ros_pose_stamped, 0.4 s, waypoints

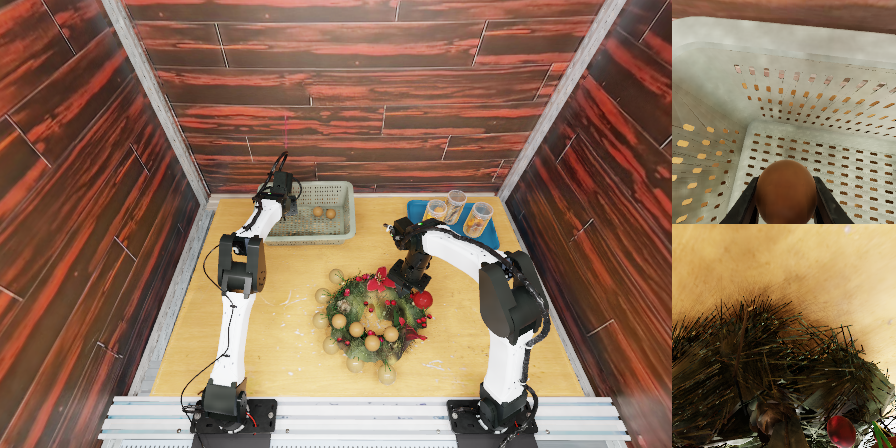R 296 -126 67, -18 15 -97, -61 -79 -1, 0. L 639 257 63, 63 15 -76, 19 -98 -3, 38. Camera -126 55 892, 64 1 -77, 0 -100 -1
right_pose: {position: {x: 0.2957, y: -0.1256, z: 0.0673}, orientation: {x: -0.941, y: 0.319, z: 0.109, w: 0.044}}
right_gripper: {position: 0.0000}
left_pose: {position: {x: 0.6387, y: 0.2574, z: 0.0627}, orientation: {x: -0.935, y: -0.084, z: -0.341, w: 0.049}}
left_gripper: {position: 0.0375}

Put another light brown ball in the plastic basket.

right_pose: {position: {x: 0.2968, y: -0.1290, z: 0.0375}, orientation: {x: -0.942, y: 0.317, z: 0.108, w: 0.027}}
right_gripper: {position: 0.0006}
left_pose: {position: {x: 0.6522, y: 0.2634, z: 0.0370}, orientation: {x: -0.933, y: -0.087, z: -0.345, w: 0.056}}
left_gripper: {position: 0.0318}
